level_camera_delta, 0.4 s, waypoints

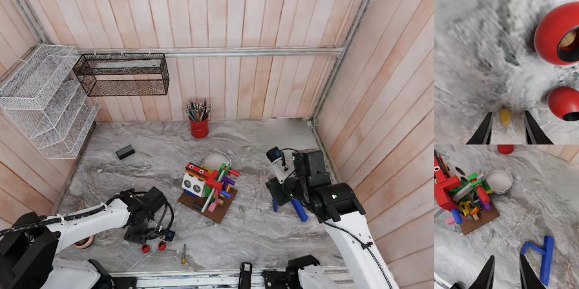R 164 618 353, -33 75 58, 86 -1 51, 26. L -273 841 281, -16 98 8, -23 5 -97, 34. Camera 858, 0 77 63, 100 1 0

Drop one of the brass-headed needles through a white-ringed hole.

R500500500500500500501 L502501503502500500501
